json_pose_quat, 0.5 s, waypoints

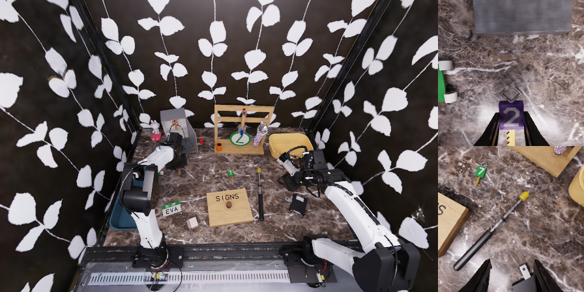R 269 -227 171, 46 33 -82, 57 -82 0, 47. L 413 272 63, 31 5 -95, 20 -98 2, 28. Camera -131 74 873, 64 -2 -77, -1 -100 1
{"right": {"position": [0.269, -0.227, 0.171], "rotation": [0.090, -0.911, -0.287, -0.283], "gripper": 0.047}, "left": {"position": [0.413, 0.272, 0.063], "rotation": [0.009, -0.982, -0.103, -0.159], "gripper": 0.028}}

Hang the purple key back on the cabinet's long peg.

{"right": {"position": [0.269, -0.228, 0.171], "rotation": [0.089, -0.911, -0.285, -0.284], "gripper": 0.048}, "left": {"position": [0.419, 0.274, 0.221], "rotation": [0.049, -0.810, -0.066, -0.581], "gripper": 0.016}}
